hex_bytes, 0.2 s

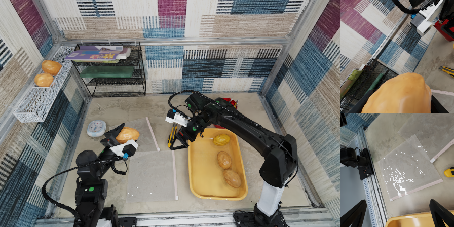R 27 671 404, -65 73 -19, 32 49 81, 94. L -159 593 394, 51 -4 86, 55 79 -28, 70. Camera 885, 0 77 64, 100 0 0

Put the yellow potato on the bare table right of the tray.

7928AB7C271A86F9920CB7E46BA76190372A711AF0
